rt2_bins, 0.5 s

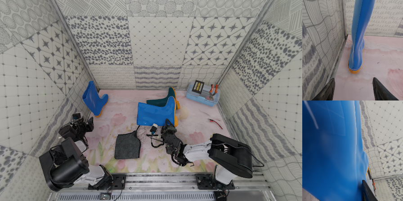R 309 -42 146, 99 6 -10, 12 -38 92, 30. L 338 495 128, 96 10 -27, 10 -99 1, 61. Camera -43 64 801, 63 -1 -77, 0 -100 1

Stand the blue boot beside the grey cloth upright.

0 155 177 139 172 128 125 255 128 128 128 128 128 128 82
